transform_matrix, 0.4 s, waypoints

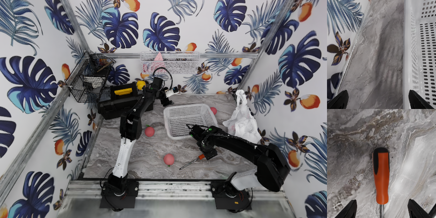R 191 -194 80, 12 -22 -97, -90 -44 -1, 65. L 552 14 165, 39 -65 -66, -92 -24 -30, 80. Camera -142 59 878, 64 1 -77, 1 -100 0
right matrix: 0.420 -0.900 0.118 0.191 -0.871 -0.436 -0.224 -0.194 0.253 -0.008 -0.967 0.080; gripper: 0.065
left matrix: -0.039 -0.922 0.386 0.552 -0.724 -0.240 -0.647 0.014 0.688 -0.305 -0.658 0.165; gripper: 0.080

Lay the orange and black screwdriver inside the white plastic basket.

right matrix: 0.426 -0.896 0.128 0.197 -0.868 -0.444 -0.222 -0.200 0.256 -0.016 -0.966 0.024; gripper: 0.064
left matrix: -0.039 -0.920 0.391 0.551 -0.724 -0.244 -0.645 0.015 0.689 -0.308 -0.657 0.167
